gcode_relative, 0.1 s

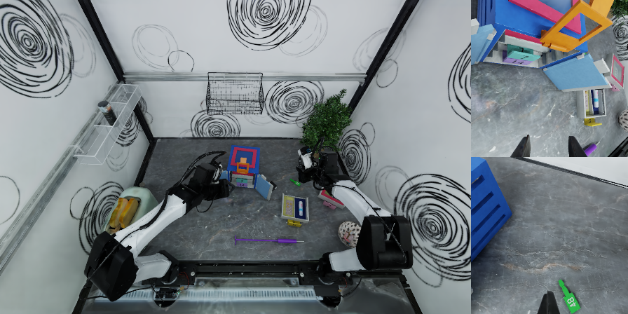R 408 -245 159, 70 31 -64, 39 -92 -2, 0. L 289 75 181, 44 -59 -68, -13 -79 60, 30. Camera -126 52 888, 64 0 -77, 0 -100 1

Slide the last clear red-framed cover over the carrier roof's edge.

T1 G91 G1 X8.5 Y27.0 Z1.5 A0.2 B-0.4 C3.6 S0.0
T2 G91 G1 X18.0 Y22.1 Z7.9 A-4.8 B1.7 C0.0 S29.9
